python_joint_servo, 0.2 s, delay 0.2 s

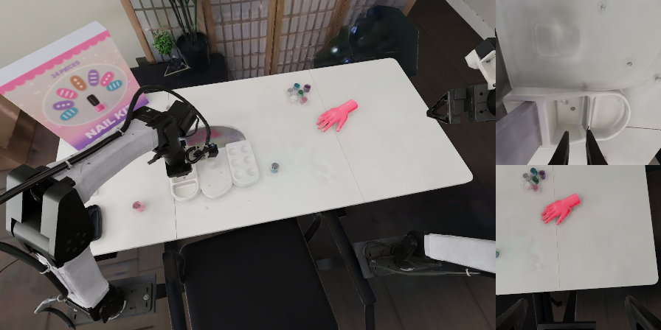R joints -14 76 100 -85 -6 -10, 269 -445 326, 49 0 -87, -2 -100 -1, 92. L joints -32 117 93 -66 1 49, 330 192 76, 0 -1 -100, -99 -15 0, 15. Camera 14 39 724, 43 -6 -90, -14 -99 0
right.servo_j([-0.241, 1.334, 1.741, -1.488, -0.108, -0.182])
right.gripper.move(0.092)
left.servo_j([-0.566, 2.047, 1.626, -1.153, 0.015, 0.859])
left.gripper.move(0.015)

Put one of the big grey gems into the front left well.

left.servo_j([-0.530, 2.045, 1.517, -1.050, -0.006, 0.957])
left.gripper.move(0.014)
